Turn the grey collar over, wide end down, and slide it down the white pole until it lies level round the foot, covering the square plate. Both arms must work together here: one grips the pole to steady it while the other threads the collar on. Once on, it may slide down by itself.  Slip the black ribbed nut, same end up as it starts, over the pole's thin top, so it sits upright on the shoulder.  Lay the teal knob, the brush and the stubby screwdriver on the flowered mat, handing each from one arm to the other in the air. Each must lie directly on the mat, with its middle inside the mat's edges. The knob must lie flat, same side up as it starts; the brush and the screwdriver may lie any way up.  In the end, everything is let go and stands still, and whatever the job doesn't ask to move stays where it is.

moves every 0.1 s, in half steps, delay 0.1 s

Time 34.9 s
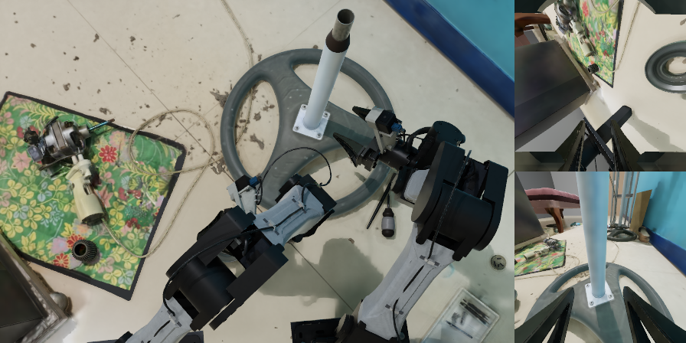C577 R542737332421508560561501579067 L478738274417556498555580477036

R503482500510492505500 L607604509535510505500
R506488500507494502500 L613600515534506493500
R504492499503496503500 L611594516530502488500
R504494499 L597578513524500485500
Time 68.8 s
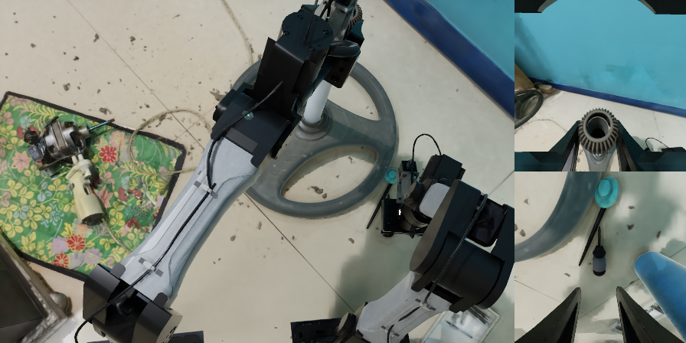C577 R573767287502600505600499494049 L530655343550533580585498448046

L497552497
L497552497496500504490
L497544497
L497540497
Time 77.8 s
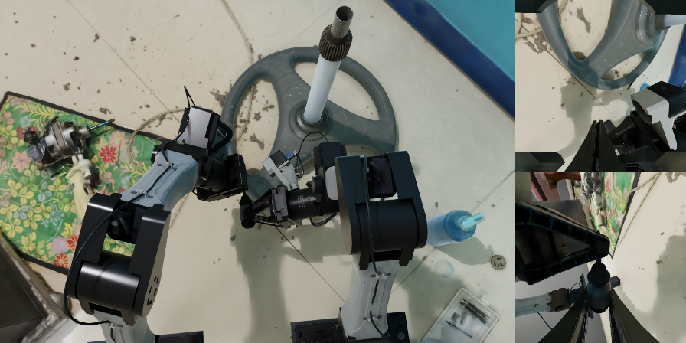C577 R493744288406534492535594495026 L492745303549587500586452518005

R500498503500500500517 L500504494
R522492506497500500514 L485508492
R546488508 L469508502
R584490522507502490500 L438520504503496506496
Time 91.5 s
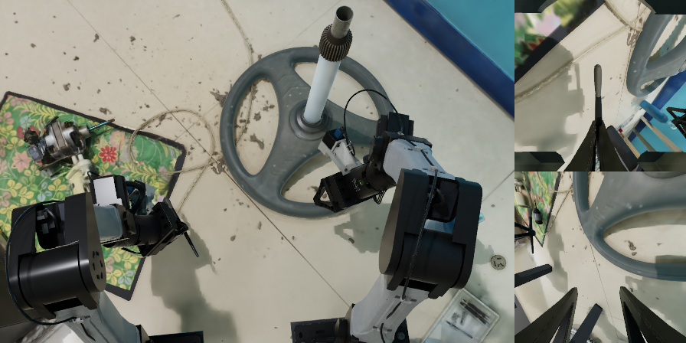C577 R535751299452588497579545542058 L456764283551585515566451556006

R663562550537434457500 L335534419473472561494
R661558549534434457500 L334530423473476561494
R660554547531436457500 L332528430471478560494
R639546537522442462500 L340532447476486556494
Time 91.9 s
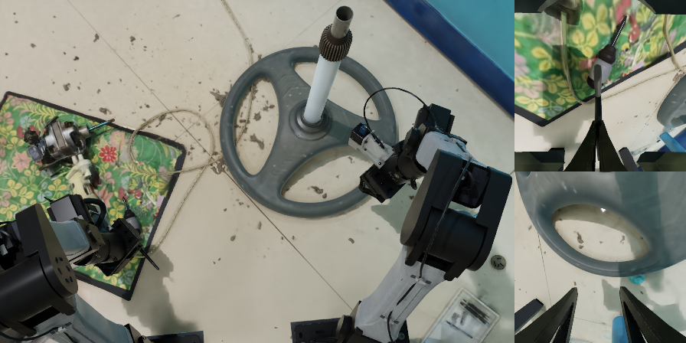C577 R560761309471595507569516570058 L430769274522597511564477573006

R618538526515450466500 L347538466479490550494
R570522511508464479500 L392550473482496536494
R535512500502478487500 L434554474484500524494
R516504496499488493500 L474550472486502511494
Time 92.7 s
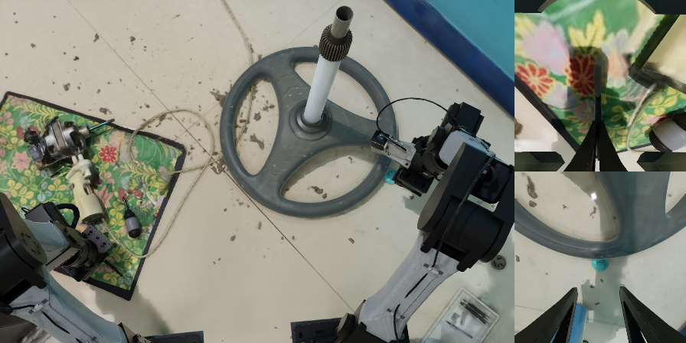C577 R577767313484598511550498587058 L409781271498600503562499578006

R506502497 L492502483496500504494
R504502499 L493502481494500503494
L495502480494500503494
L496502481
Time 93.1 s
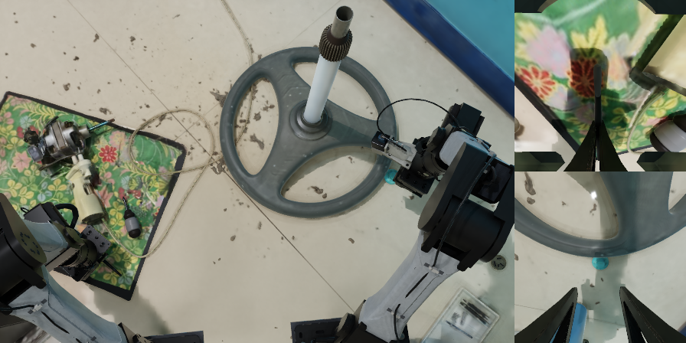C577 R578767313484598511550499587058 L408781271497600503562500578006

L500500486
L503500489
L505500490
L504500493
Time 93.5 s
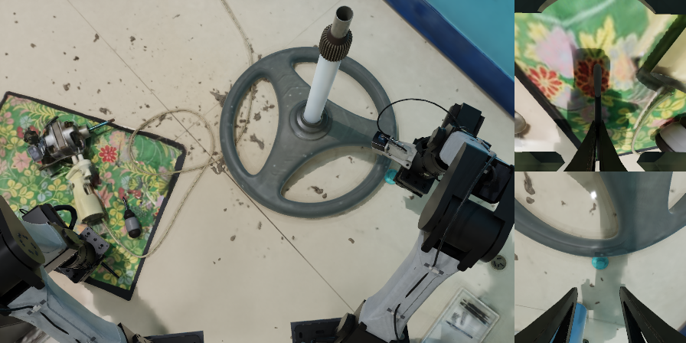C577 R578767313485598511550498587058 L407781270496600501562502578006

L504500496
hold
hold
hold
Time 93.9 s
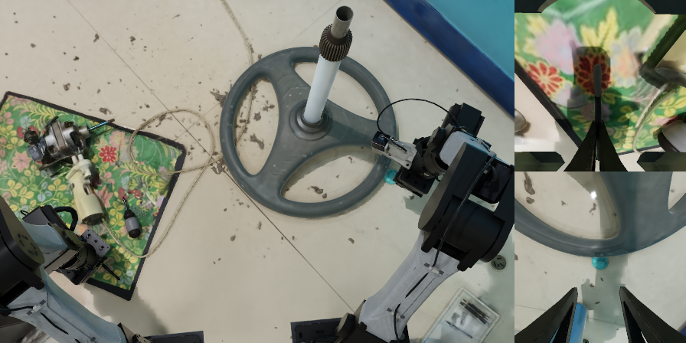C577 R578767313484598511550498587058 L407782269496600501562502578006

hold
R496532507 L501498501500500500518
R491566514 L501498501500500500518
R484578507 L503454500500500500514
R479568498 L504410499
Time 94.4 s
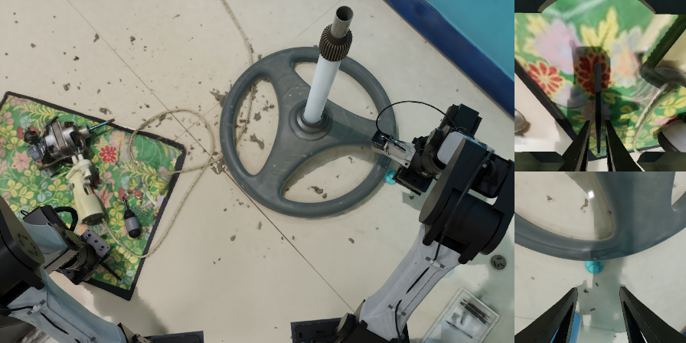C577 R579774315485598512550497586058 L408781268497600500562502578022

R481546504 L526392536523530501500
R484536509 L541400579548556501500
R486528508 L578424580554578493533
R484524504 L597436576557588488533
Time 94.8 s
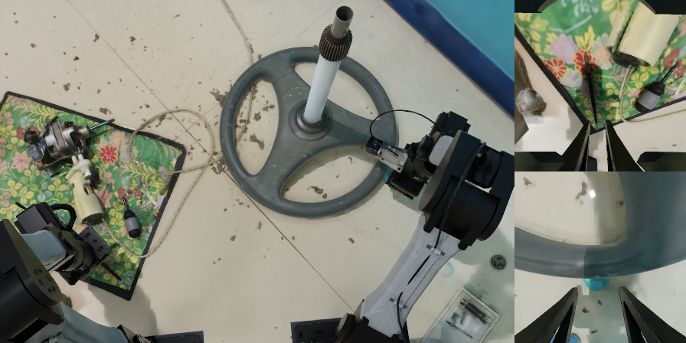C577 R578782315485598511551498586058 L411768269496600505569499572023

R484514504 L600436574561592486516
R487506504 L600430571567592486500
R486500502 L601422570572592489500
R486498500 L604418564575592490500
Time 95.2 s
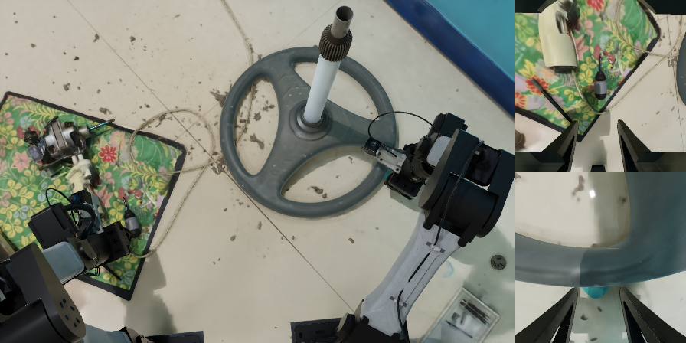C577 R578785315485598511551498586058 L427758279511593534593478529055

R486498500 L578438548555568492500
R486498500 L550458530536544494500
R486498500 L528472521521524496500
R486498500 L519478518517514498500
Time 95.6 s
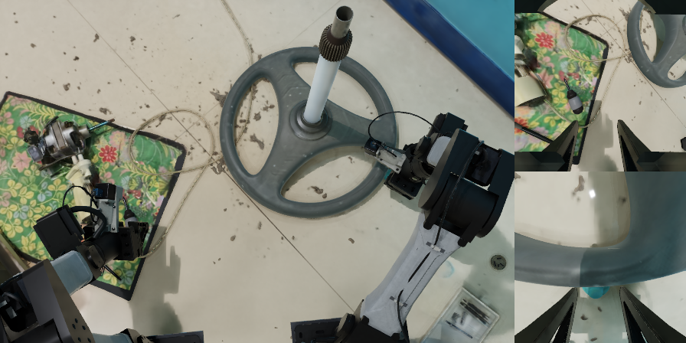C577 R578785315485598511551498586058 L436752284527583548596472495055

R486498500 L514480517514510498500
R486498500 L514482515511508498500
R486498500 L510484513509506497500
R486498500 L505490509506504497500
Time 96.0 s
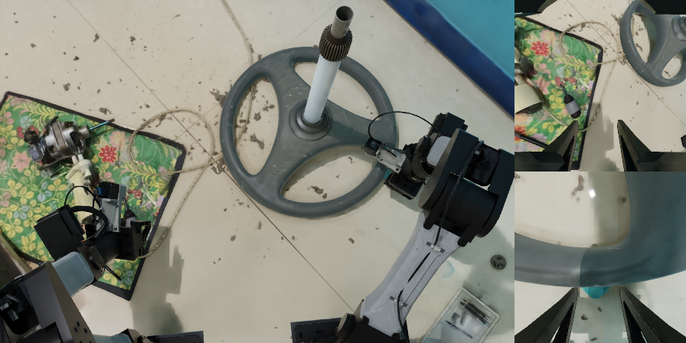C577 R578785315485598511551498586058 L438750285529581551595472490055

R486498500 L501494504
R486498500 L498498504
R486498500 L497498503
R486498500 L497498503
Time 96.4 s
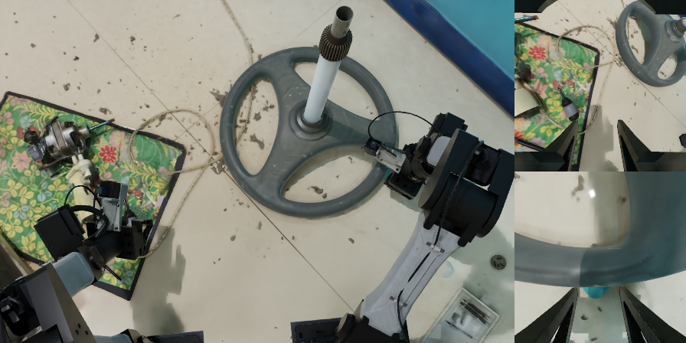C577 R578785315485598511551498586058 L439749285531580552595471488055

R487498501 L497500503
R486498500 L497500503
R486498500 L497500503
R486498500 L497500503
R486498500 L497500503
R486498500 L497500503
R486498500 L497500503
R486498500 L497500503
R486498500 L497500503
R486498500
R486498500
R487498501
R486498500
R484488501 L528478509521524502500
R483480502 L557454520542548501500
R481482504 L587434522559568502500
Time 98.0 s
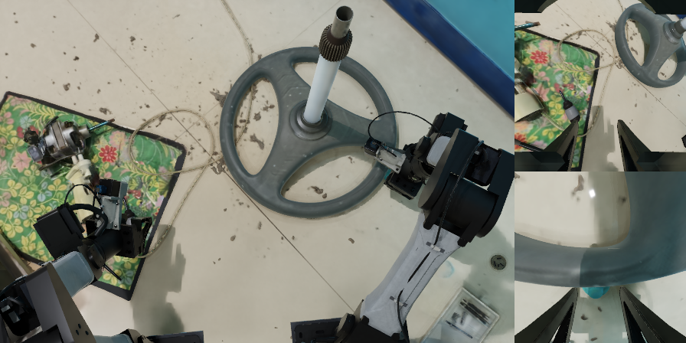C577 R578785315485598511551498586058 L439747288532577555595473482055

R481484507 L607428512565578499500
R486490505 L613428503567580498500
R490496504 L612426499569580498500
R491496503 L602454503554562496500
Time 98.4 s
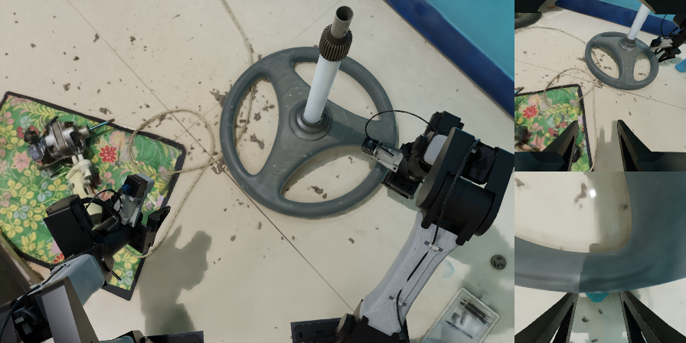C577 R577785315485598511550498586058 L452736293552558563581489443055

R490496501 L596482509537544495500
R490496501 L568508494510526493500
R490496501 L539524474490512490500
R492496500 L516520474489504491500
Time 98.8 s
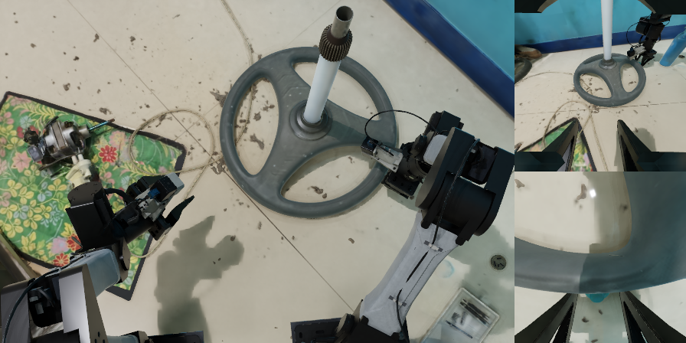C577 R576785315485598511550498586058 L464730297565543562566508425055

R494496500 L512516475490502493500
R496496498 L512516475492502494500
R496496498 L512514475492502494500
R496496498 L510512482493502496500
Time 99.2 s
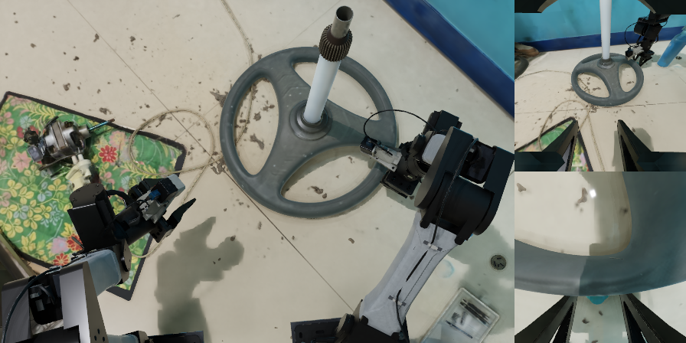C577 R576785315485598511551498586058 L465731296566544561566505425055

R497496500 L507506490494502497500
R497496500 L503504494
R497496500
R499496501
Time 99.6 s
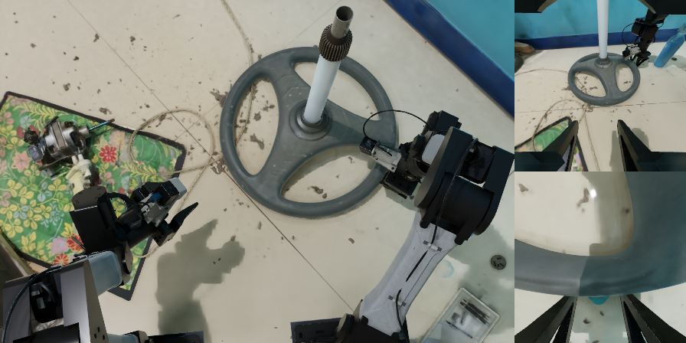C577 R575785315485598510551499586058 L466732295567544560565503424055

R500496503
R501496504
R501496504
R501496504
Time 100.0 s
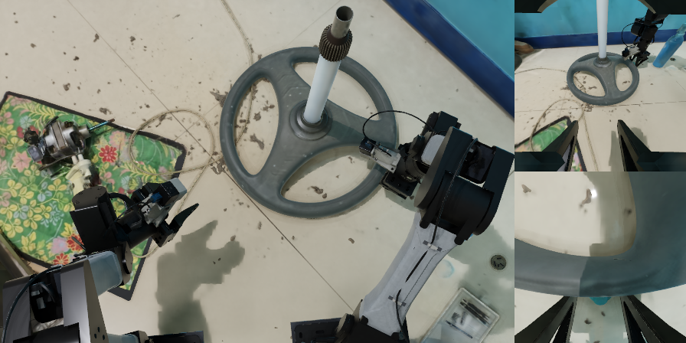C577 R575785315485598510550499586058 L466732294568544559565502424055

R501496504
R503496503
R503496503
R503498503
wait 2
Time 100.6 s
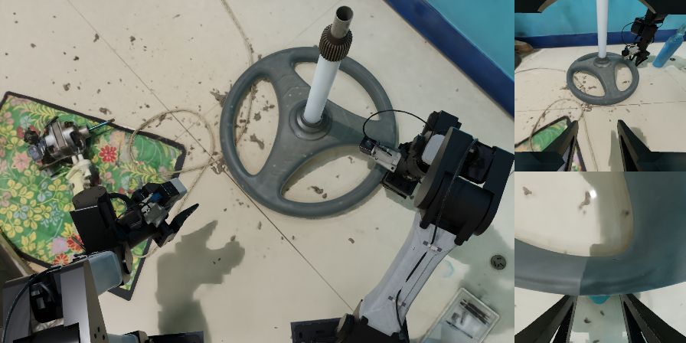C577 R575784315485598511550499586058 L466732294568544559565502424055

hold
R501506501500498500494
R501514501500498500494
R501514501500498500490
R501514501500498500493
R500514500
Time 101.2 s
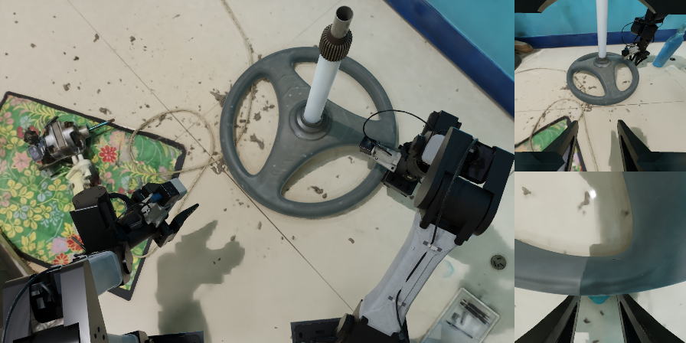C577 R575784315485598511550498586048 L466732294568544559565502424055

R500514500
R499514499
R500514497
R500510497499500501460
R499508496499500501460
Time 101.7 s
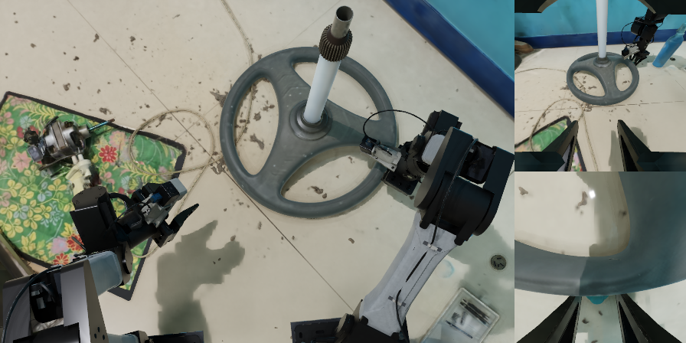C577 R575784316485598512550497586042 L466732294568544559565502424055

R499504496499500501465
R499504496499500501465
R504500493499502501465
R512496489
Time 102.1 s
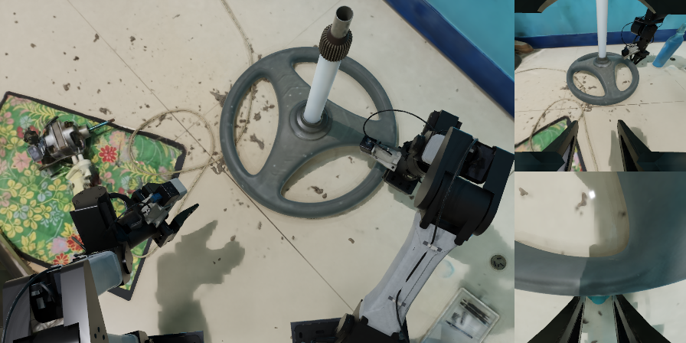C577 R575784316485598512550497586036 L466732294568544559565502424055

R520494486499506501490
R529492484500508500490
R527492485500508500490
R517492489
R507492493
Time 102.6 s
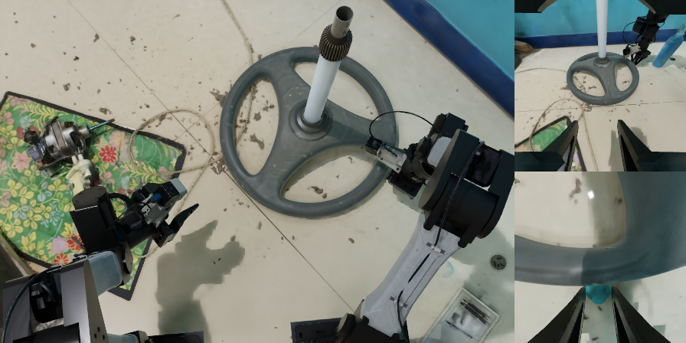C577 R578784315485598512553497585036 L466732294568544559565502424055

R506492495
R506492495
R506492495
R506492495
R506492495
R503492497
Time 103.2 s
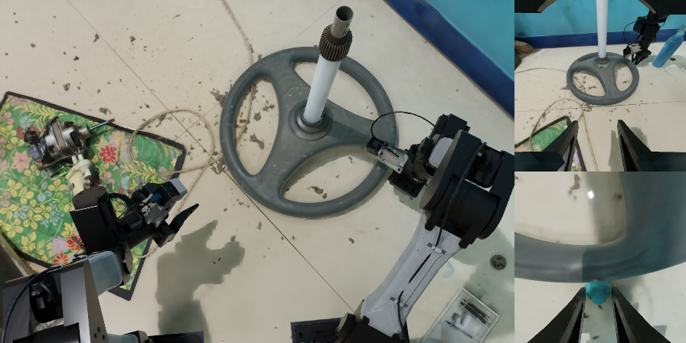C577 R579784314485598512554498584036 L466732294568544559565502424055

R501494499
hold
hold
hold
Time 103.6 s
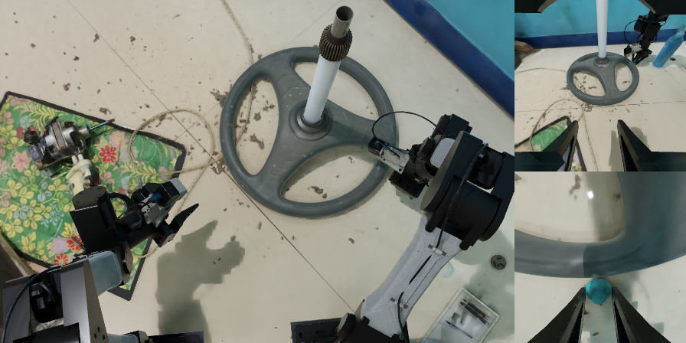C577 R579783314485598513554497584036 L466732294568544559565502424055

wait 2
R501478499
R503456497
R476424495497504503490
R448404491497508506490
R404410480493514513490
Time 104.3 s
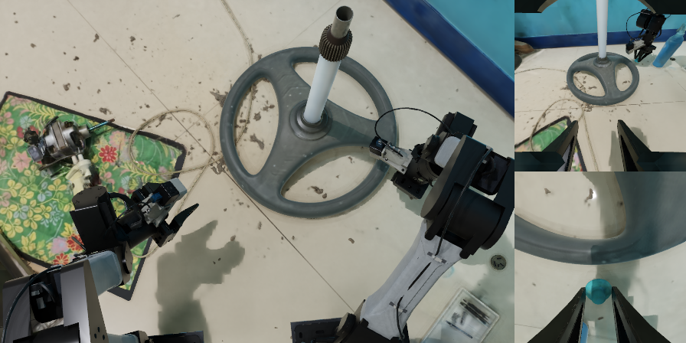C577 R578777312484598510554500584036 L466732294568544559565502424055

R368424476491518520490
R344446468487520524490
R337460464484522524490
R334470464484524524490
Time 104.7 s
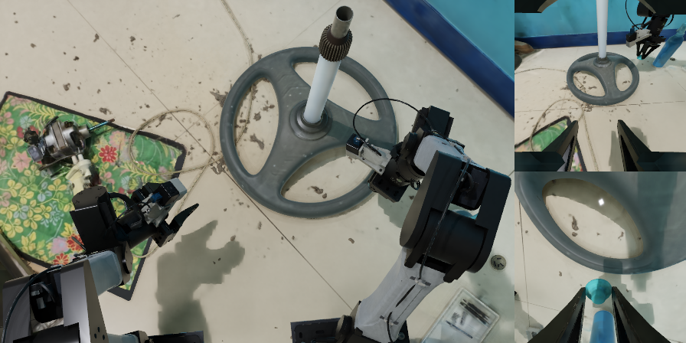C577 R558761306476597505557510582036 L466732294568544559565502424055

R333474462481524523490
R331474461478524526490
R330472462477524525490
R330466471475524526490
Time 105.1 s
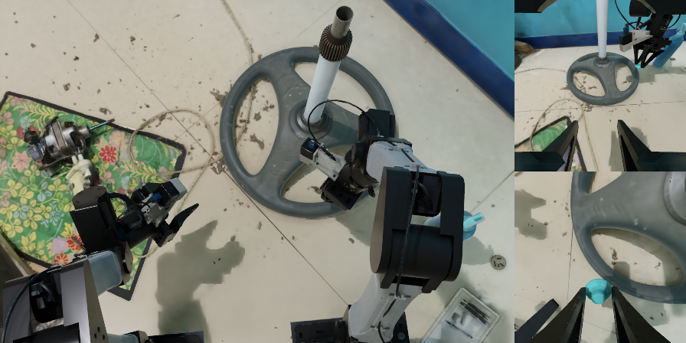C577 R531756300465594498558523578036 L466732294568544559565502424055

R330458476472524526490
R329452493469526529490
R328442516469526529490
R328440539469526529490
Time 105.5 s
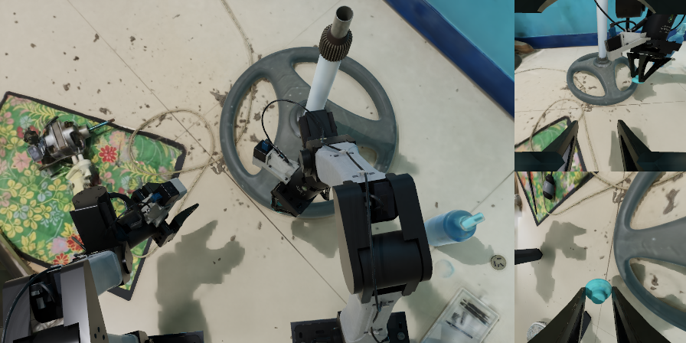C577 R505749295454588489559540571036 L466732294568544559565502424055

R329450537465526527490
R352472527463522522490
R375484516461520517490
R421496509471514510490
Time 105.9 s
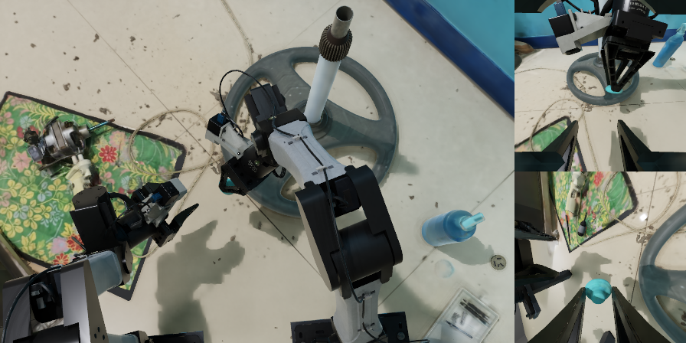C577 R480739302442580483557555561036 L466732294568544559565502424055

R456506503480510505490
R477512499486506502490
R483516499490504501490
R484518501492502500490
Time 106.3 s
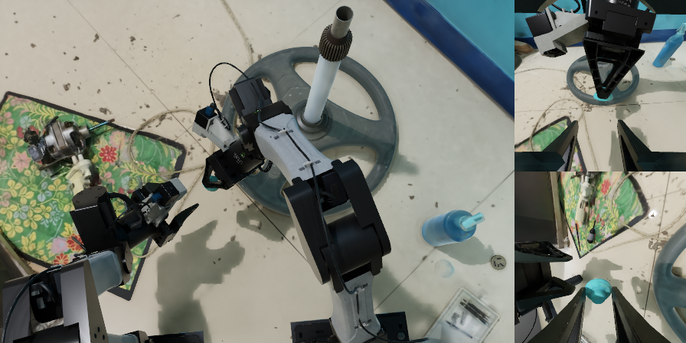C577 R475737303438576480558561554036 L466732294568544559565502424055

R489516497493502498490
R492508500
R496502501
hold
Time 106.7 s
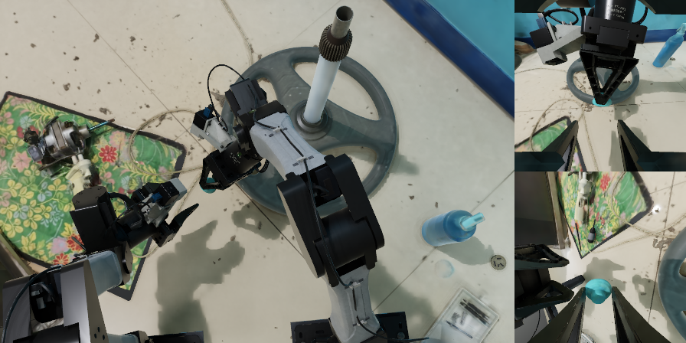C577 R473739303438575478559563550036 L466732294568544559565502424055

hold
hold
L519512512
L538526522
L543532525
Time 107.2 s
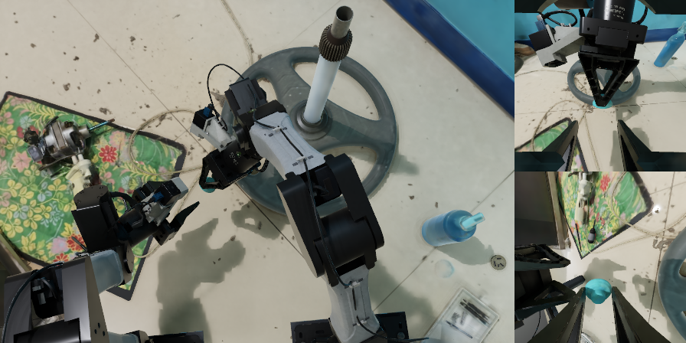C577 R473739303438575478559563550036 L467733296568543560564505423055

L535530522492496497500
L525520523493494498500
L521516522496494498500
L515512516496496498500
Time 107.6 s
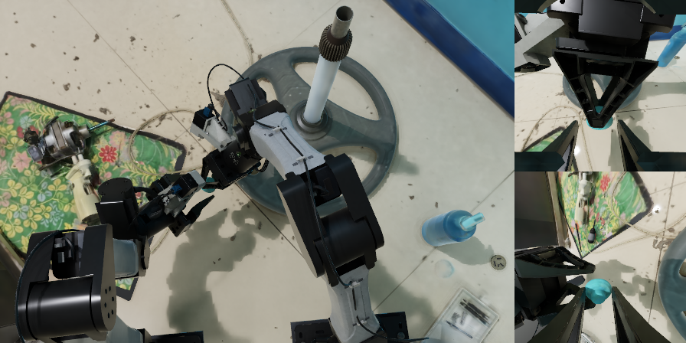C577 R473739303438575478559563550036 L473737300569543558563504423055

L511512512496496498500
L508504509
L507502504
L506498500
